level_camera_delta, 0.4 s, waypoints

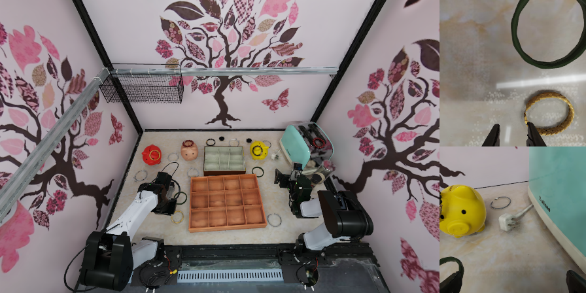R 350 802 493, -3 29 96, 99 12 -1, 95. L -240 837 299, -1 100 8, 99 2 -11, 26. Camera 883, 0 77 64, 100 0 0

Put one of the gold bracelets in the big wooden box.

L505508484489504499499
